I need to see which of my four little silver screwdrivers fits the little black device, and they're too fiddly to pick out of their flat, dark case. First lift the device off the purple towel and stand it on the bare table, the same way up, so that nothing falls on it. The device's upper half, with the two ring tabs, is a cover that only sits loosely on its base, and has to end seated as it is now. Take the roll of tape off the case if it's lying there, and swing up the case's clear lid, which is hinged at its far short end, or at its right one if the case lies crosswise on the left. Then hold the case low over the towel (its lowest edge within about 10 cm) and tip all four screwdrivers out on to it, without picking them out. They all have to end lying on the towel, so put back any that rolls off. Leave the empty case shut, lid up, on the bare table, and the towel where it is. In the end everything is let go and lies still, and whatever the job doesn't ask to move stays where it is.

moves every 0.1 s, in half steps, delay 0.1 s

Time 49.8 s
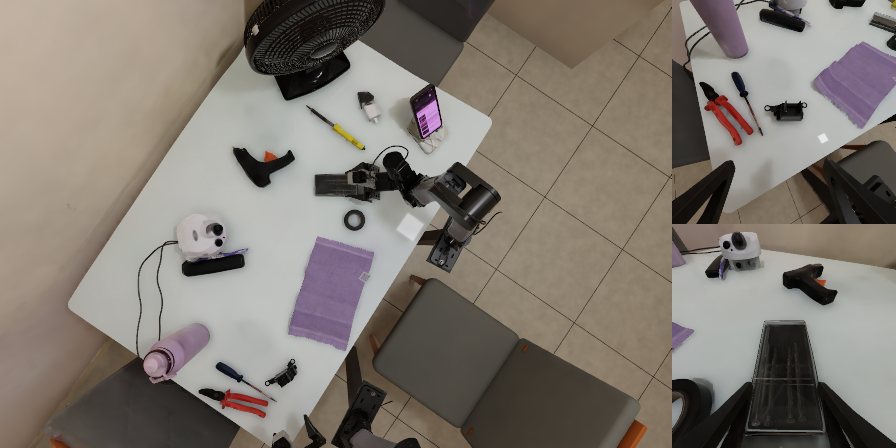C587 R506802297411545499500501600068 L467773130464571560585499552092

R498472501500500467500
R496472498502498466500
R500478496500496467500
R508494490499496472500
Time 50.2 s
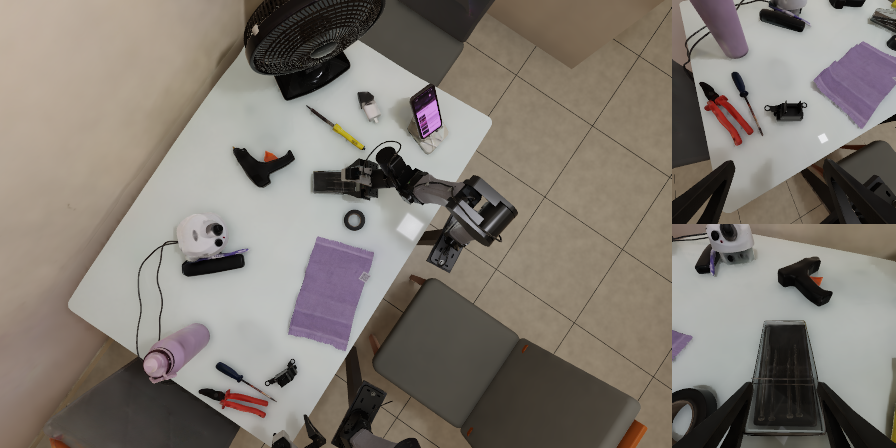C587 R505796298417556501502501600068 L467773130464571560585499552092

R511502491500496481500
R509498492501496490500
R503494493501496494500
R503494493501496494500
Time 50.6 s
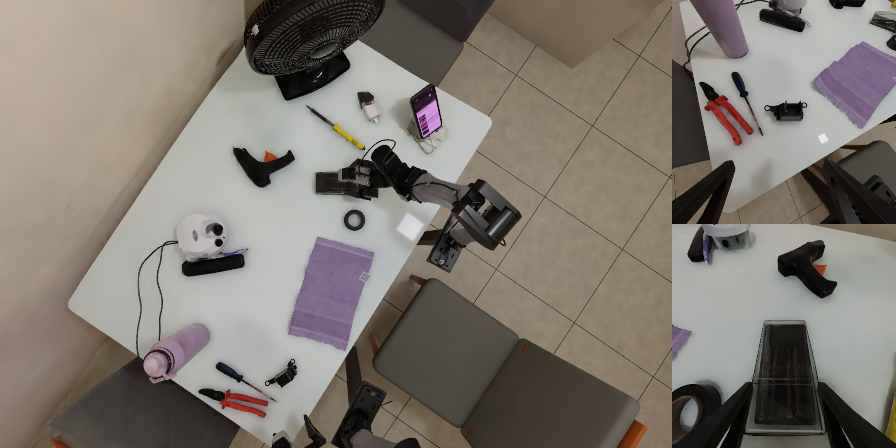C587 R506797298422562501502502600068 L467773130464571560585499552092

R501494494502496496500
R501494494
R501496497
R499496498
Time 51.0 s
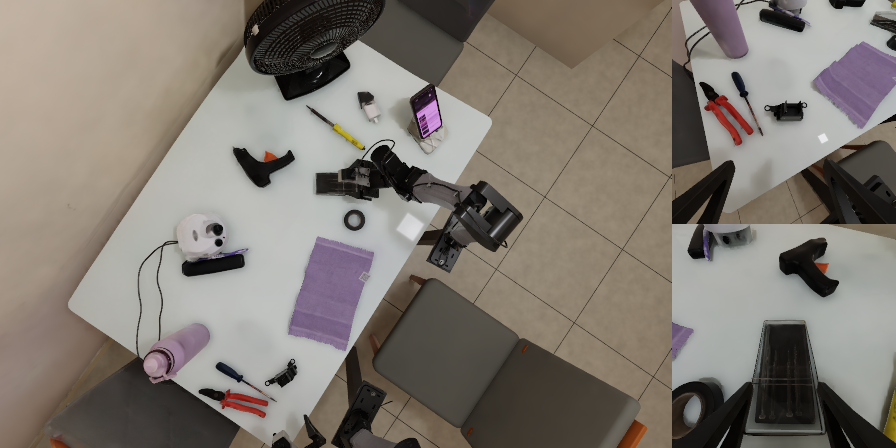C587 R506796297423564500501501600068 L467773130464571560585499552092

hold
hold
hold
R503500498496500491500
R508502495494502480500
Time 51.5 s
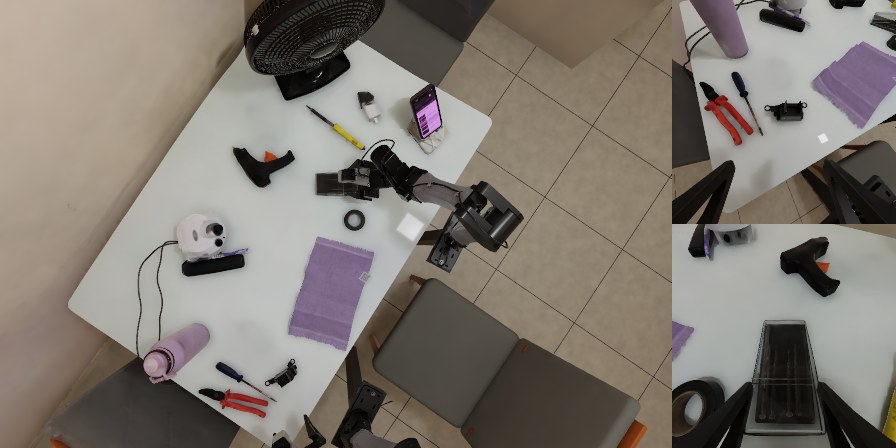C587 R506796297424564500500501600068 L467773130464571560585499552092

R510492494496502467500
R512488492496502457500
R510480494496502450500
R509476496497502447500
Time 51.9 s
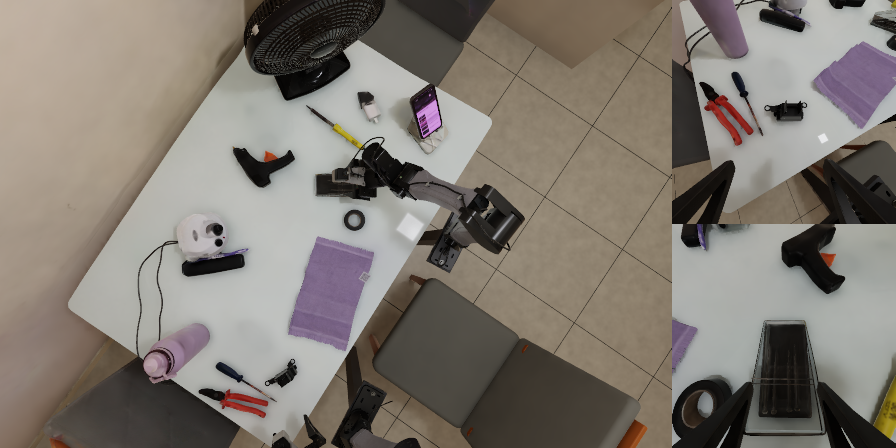C587 R504792296435576498500502600068 L467773130464571560585499552092

R506478498498502444500
R508490497498504442500
R511506495495504437500
R513510494495506437500
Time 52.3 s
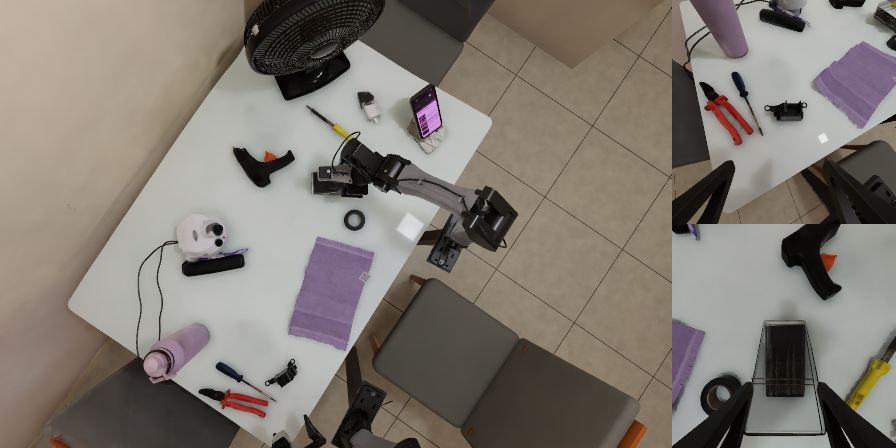C587 R500783297450586500498499600068 L467773130464571560585499552092

R511508498493508438500
R506506498494508439500
R504506500495508441500
R503508498495508441500
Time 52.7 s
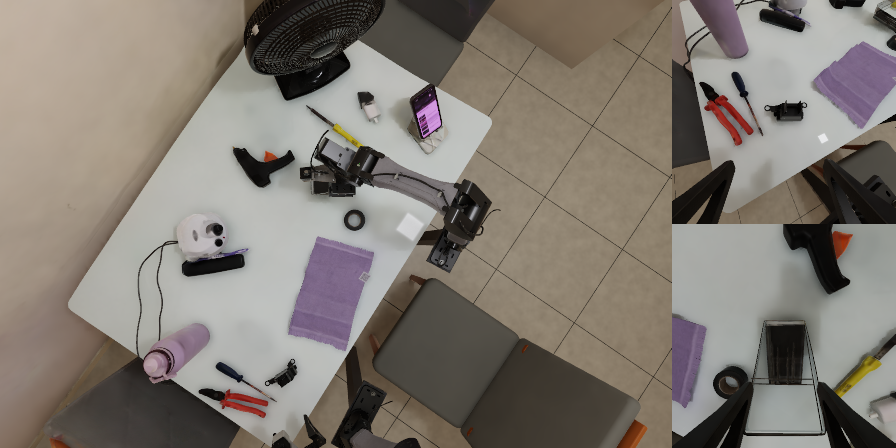C587 R495779297472596500497499600068 L467773130464571560585499552092

R506514498496508446500
R508516497496508450500
R511522498497508459500
R510522501497508466500
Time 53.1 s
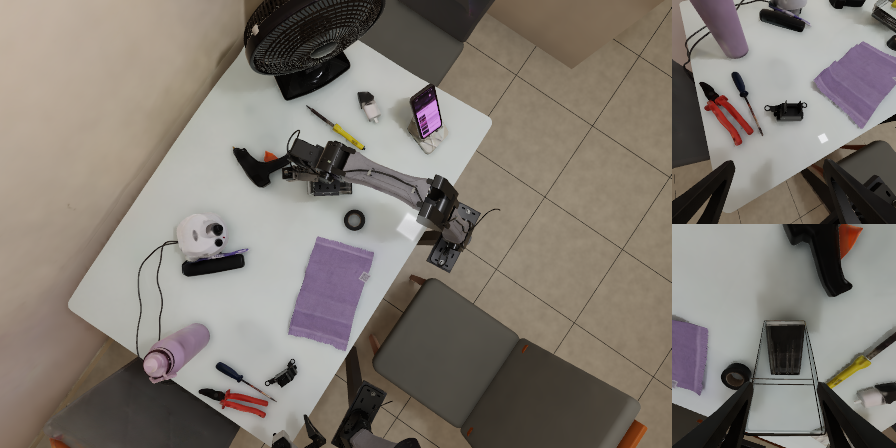C587 R489776297489599500496500600068 L467773130464571560585499552092

R514526500497508473500
R518528503498508478500
R522530500498508482500
R517528501497506485500
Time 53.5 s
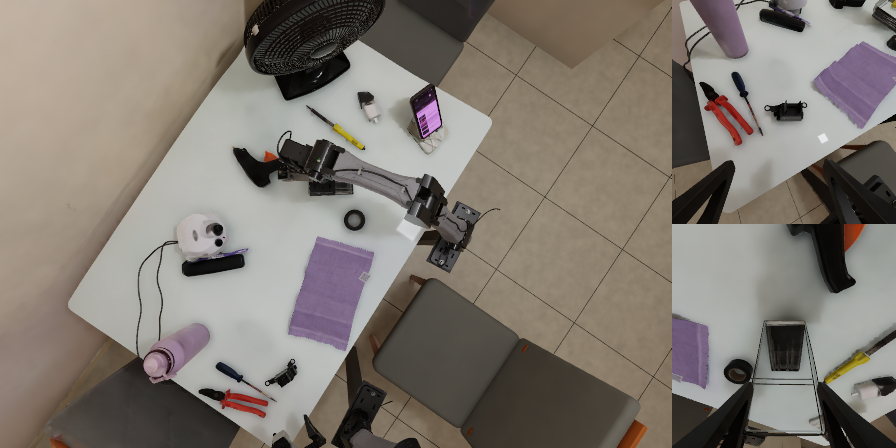C587 R489776297496600500497500600068 L467773130464571560585499552092

R511528502499506487500
R511528502498506489500
R507526503499504491500
R506518501498504494500
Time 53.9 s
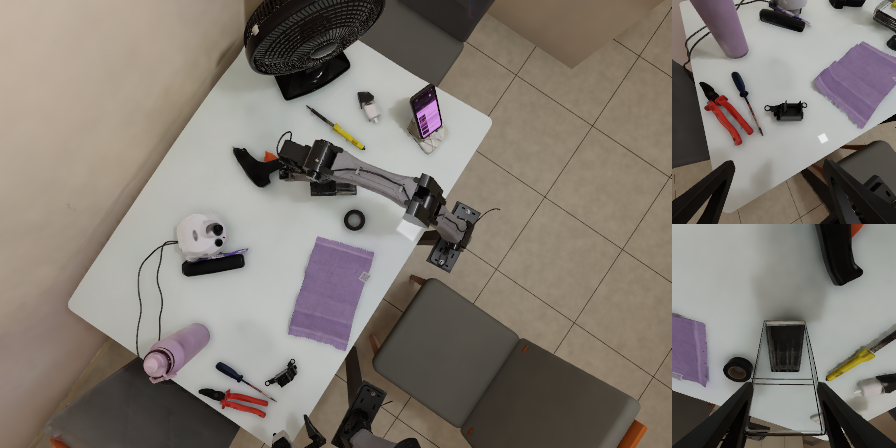C587 R490778297500600500498500600068 L467773130464571560585499552092

R506512501500502496525
R504508500500502496525
R503504501499500498515
R503504501
